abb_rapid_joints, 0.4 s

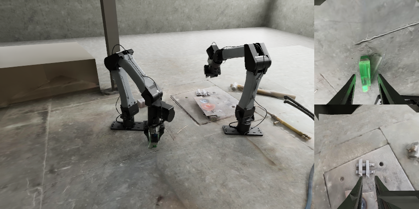R joints 24 90 69 -33 10 17, 389 -171 146, 60 7 -80, 7 -100 -4, 29. L joints -124 74 35 -50 4 48, -111 164 13, -7 1 -100, -14 99 2, 49. Camera -862 96 675, 85 6 -52, 7 -100 0
T_ROB_R: MoveAbsJ [24.0,90.2,69.2,-33.2,10.2,17.1], vmax, fine, tool0;
T_ROB_R: g_MoveTo 28.9;
T_ROB_L: MoveAbsJ [-124.0,74.0,35.2,-49.5,3.6,47.6], vmax, fine, tool0;
T_ROB_L: g_MoveTo 49.1;

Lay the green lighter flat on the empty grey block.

T_ROB_R: MoveAbsJ [23.6,88.3,67.1,-33.2,9.8,16.5], vmax, fine, tool0;
T_ROB_R: g_MoveTo 30.0;
T_ROB_L: MoveAbsJ [-123.7,74.0,35.2,-48.7,3.6,47.5], vmax, fine, tool0;
T_ROB_L: g_MoveTo 49.2;
